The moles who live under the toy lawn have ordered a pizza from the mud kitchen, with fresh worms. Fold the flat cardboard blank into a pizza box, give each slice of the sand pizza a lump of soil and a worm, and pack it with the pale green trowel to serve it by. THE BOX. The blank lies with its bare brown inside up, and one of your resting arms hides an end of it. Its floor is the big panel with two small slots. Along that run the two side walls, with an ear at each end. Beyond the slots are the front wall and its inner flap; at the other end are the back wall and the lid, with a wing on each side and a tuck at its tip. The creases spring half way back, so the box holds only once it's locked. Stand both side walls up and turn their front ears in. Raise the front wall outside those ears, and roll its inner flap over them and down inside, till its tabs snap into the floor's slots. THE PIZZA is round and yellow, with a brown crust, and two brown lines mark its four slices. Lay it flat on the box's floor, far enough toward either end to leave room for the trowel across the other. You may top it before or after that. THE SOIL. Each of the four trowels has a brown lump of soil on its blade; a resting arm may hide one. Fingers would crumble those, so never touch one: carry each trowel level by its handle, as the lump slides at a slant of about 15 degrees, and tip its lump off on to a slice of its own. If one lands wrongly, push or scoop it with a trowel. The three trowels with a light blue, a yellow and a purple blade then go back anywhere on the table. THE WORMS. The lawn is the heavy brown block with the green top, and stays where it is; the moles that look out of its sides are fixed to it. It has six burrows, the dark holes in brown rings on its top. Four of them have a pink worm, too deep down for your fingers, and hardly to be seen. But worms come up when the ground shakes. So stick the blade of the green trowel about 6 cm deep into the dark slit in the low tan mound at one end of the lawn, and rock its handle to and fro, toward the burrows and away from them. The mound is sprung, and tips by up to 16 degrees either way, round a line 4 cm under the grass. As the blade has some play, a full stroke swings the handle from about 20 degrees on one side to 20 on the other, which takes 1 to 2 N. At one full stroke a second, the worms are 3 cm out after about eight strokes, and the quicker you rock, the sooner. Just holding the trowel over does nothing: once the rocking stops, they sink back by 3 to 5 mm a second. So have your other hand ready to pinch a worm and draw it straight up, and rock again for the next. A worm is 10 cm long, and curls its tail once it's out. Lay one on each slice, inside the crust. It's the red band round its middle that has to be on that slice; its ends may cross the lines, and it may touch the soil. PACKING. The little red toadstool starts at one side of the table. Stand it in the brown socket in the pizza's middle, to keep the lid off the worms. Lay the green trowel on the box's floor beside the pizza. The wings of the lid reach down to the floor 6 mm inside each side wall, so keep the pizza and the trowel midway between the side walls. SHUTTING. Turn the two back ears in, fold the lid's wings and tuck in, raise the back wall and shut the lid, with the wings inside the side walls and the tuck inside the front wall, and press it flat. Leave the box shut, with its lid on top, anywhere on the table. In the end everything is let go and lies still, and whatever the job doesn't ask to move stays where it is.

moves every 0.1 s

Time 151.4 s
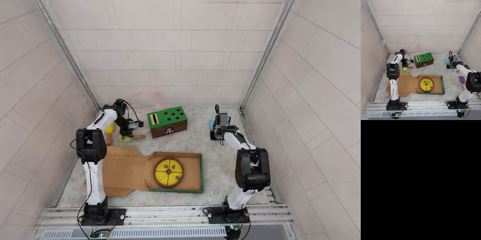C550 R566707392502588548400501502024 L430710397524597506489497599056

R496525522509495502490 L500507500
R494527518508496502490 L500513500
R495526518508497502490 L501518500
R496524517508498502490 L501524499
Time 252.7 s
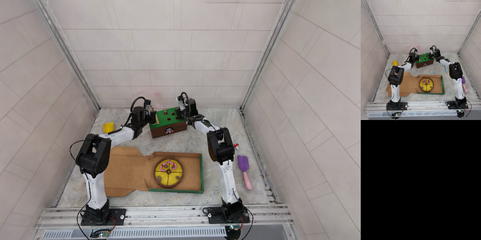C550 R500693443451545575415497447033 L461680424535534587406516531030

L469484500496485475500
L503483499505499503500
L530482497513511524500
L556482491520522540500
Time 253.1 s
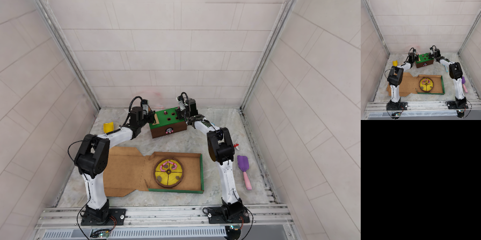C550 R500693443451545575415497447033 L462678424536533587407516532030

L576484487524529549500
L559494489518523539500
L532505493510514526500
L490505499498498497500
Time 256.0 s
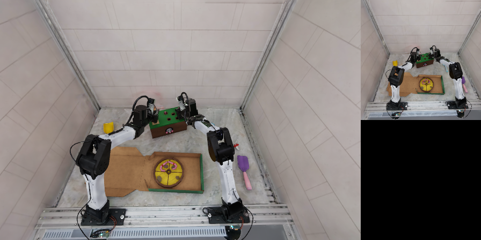C550 R500693443451545575415497447031 L467674423538531587408505538030

R500500500500500500492 L497503499
R500500501500501499492 L498503499
R501500501500501499492 L498503499
R501500501501501499492 L498503498
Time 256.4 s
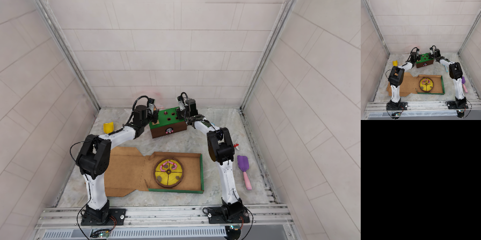C550 R500693443451545575416497446020 L467674423537531587408504538030

R502500502501501499492 L498503499
R502500502501501499492 L498504499
R501500501500501500493 L498503499
R500500500500500500495 L498503499
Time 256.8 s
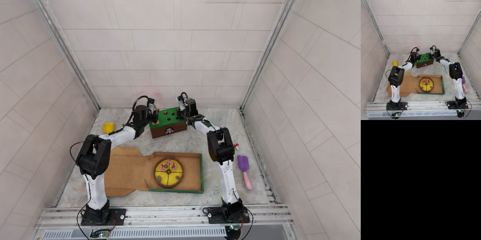C550 R500693443452545575415498447012 L467675423537531587408504538030

R499501500500500500495 L498503498
R499501500500500500495 L498503498
R499501500500500500495 L498503499
R499501500500500500506 L498503499
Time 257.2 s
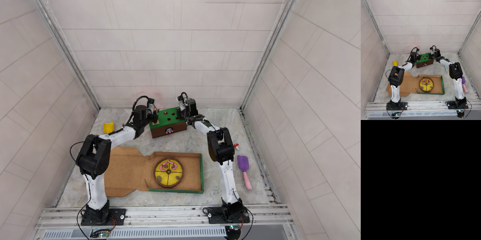C550 R500693443452545575415498447011 L467675423537531587408504538030

L498503499
L499503499
L498503499
R499493500 L498503499
R499485500 L498503499
R499474500 L498503499
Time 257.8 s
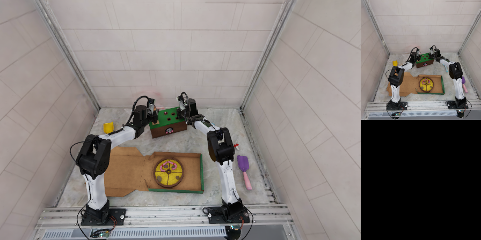C550 R501693443452545575415498447012 L467675423537532587407504538030

R499462500 L499503499
R499449501 L499502499
R497437501503499502500
R497425501505499503500
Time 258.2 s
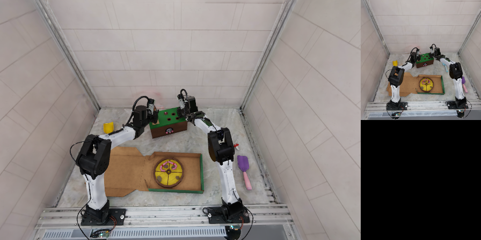C550 R502692443455553572414497449012 L467675423537532587407504538030

R495415502507498504500
R499413489503499504500
R504413476498500503500
R509429454489501501500
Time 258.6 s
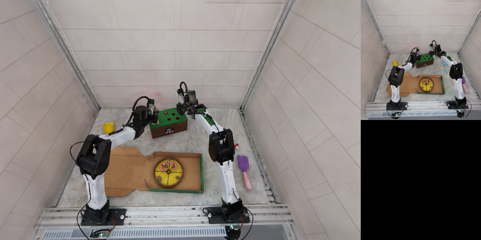C550 R502683439457560567414495449012 L467676423537532587407504537030

R514436437483504499500
R517446423479505498500
R516455415477505497500
R516470418479506495500
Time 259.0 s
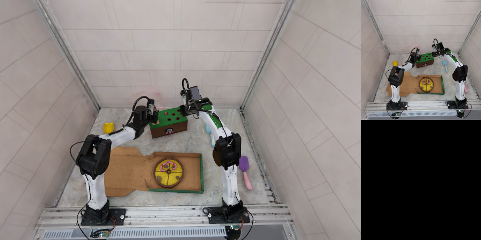C550 R511678417466580550410489457012 L467676423537532587407504537030

R510486421480506495500
R507499424481505494500
R507501429484506494500
R508497434488506494500
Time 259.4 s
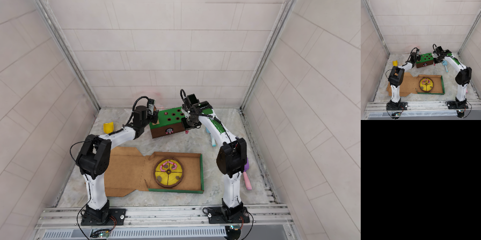C550 R517688388481595524407490465012 L467676423537532587407504537030

R507493438492506495500
R506494442494506495500
R505498444495506495500
R502507448496506495500
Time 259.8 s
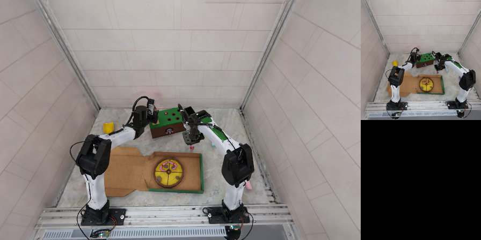C550 R523695364495600506404497471012 L467676423537532587407504537030

R500514451497506495500
R495504474502505499500
R490492496507504503500
R487487513509504506500
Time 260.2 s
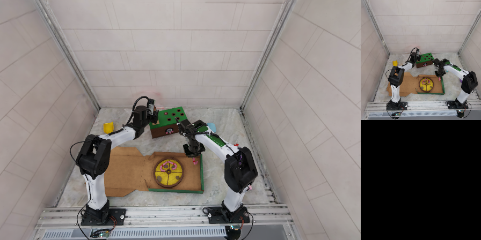C550 R527702350506600496404504473012 L467676423537532587407504537030

R486491516508502506500
R485491515508501506500
R485491515508501507500
R485491515508501507500
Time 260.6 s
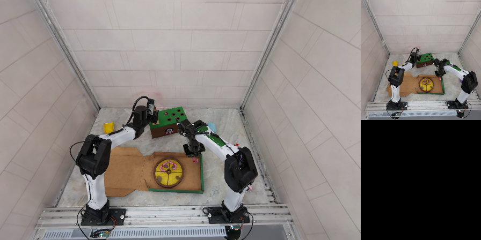C550 R527702350506600497403505474012 L467676423537532587407504537030

R485491515508501507500
R485491515508500507500
R485491515508500507500
R485491515508500507500
R485491515508500507500
R485491515508500507500
R486491513507500506500
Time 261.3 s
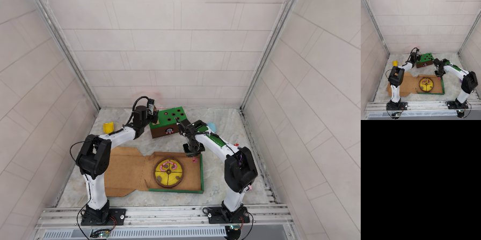C550 R527702351505600498403505475012 L467676423537532587407504537030

R487491512506500506500
R487491512506500506500
R487491512506500506500
R487491512506500506500
R487491512506500506500
R487491512506500506500
R488491511506500505500
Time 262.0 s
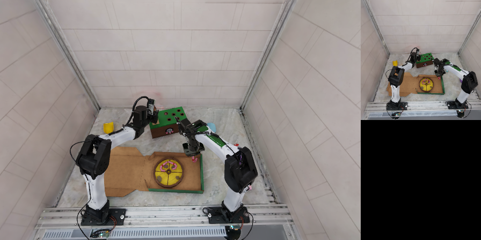C550 R525701353504600500403504475012 L467676423537532587407504537030

R490492508505500504500
R493495504503500503500
R496496502
R497496501
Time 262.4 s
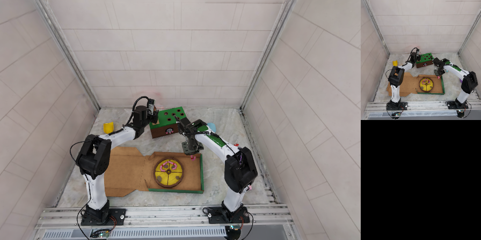C550 R524700354502600502403503475012 L467676423537532587407504537030

R497496501
R497496501
R497496501
R497496501
R497496501
R497496501
R498496501
R498497501
R499497500
R499498500
R499497500
R500497500
R500497500
R500497500
R500497500
R500498500
R500498500
R500498500
R500498500
R500498500
R500498500
R500498500
R500498500
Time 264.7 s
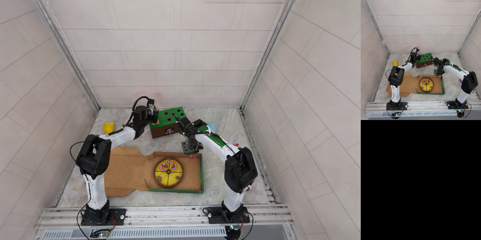C550 R523700355501600503403502475012 L467676423537532587407504537030

hold
hold
hold
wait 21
R493501494498510502500
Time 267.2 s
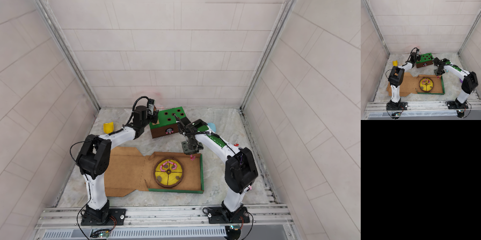C550 R523700355501600503403501476012 L467676423537532587407504537030

R486501488497519504500
R481502483496527505500
R480503481495531505500
R481504481494534505500
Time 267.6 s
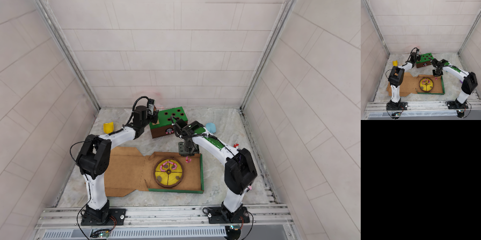C550 R517699349496600501400496497012 L467676423537532587407504537030

R482506480492535505500
R483507479491536504500
R482507479491536503500
R482507479490536502500
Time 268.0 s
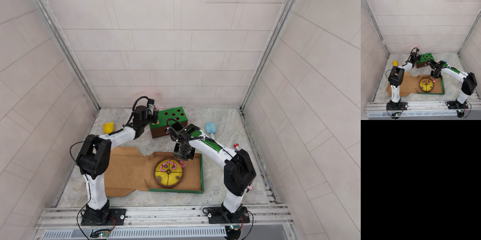C550 R510700342490600497405492529012 L467676423537532587407504537030

R482507479489536502500
R483508479489537501500
R483509480488537500500
R483510480487536499500
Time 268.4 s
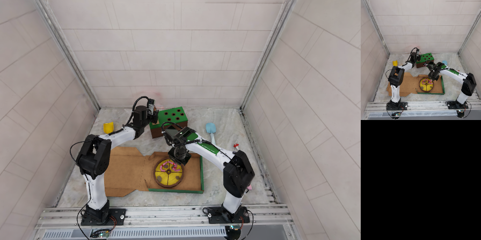C550 R503700335485599493420492559012 L467676423537532587407504537030

R484511480486536498500
R488517484488530498500
R491522488489524497500
R497530493491515497500
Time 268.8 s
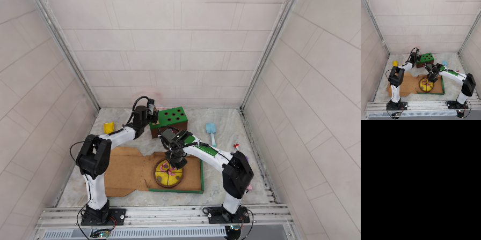C550 R497701329480597489439496579012 L467676423537532587407504537030

R501535496492509497500
R503538497494505498500
R504538499495503499500
R504535501494502501500
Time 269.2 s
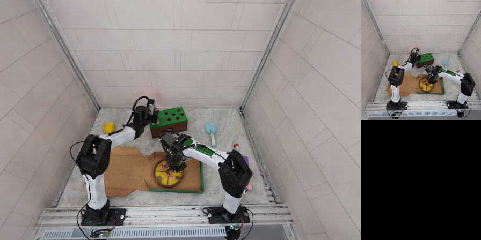C550 R497708327479597486442499581012 L467676423537532587407504537030

R504533502494501502500
R506528504494501503500
R509525504494500502500
R509523503495499501500
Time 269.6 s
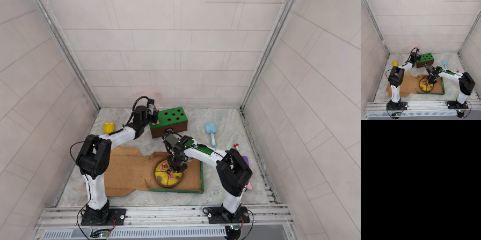C550 R497713329474595484444499583012 L467676423537532587407504537030

R510523502496499499500
R511524501496499498500
R512524501496499497500
R512524501496499497500
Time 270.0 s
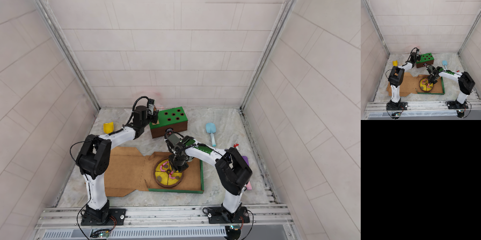C550 R498715330472595483443498582012 L467676423537532587407504537030

R513524501496499497500
R512523500497499496500
R512523499497499495500
R512523499498499494500
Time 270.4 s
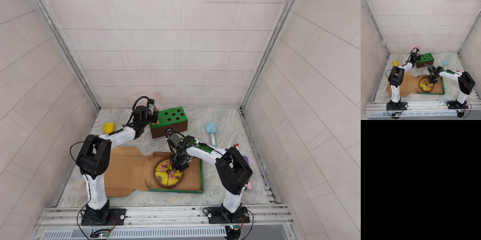C550 R498715330470594482443498582012 L467676423537532587407504537030

R512523498498499494500
R512523498498500493500
R512523498498500493500
R513523499498500493500
R513523499498500493500
R513523499498500493500
R513523498498500493500
R513523498498500493500
R513523498498500493500
R513523498498500493500
R500500500500500500500
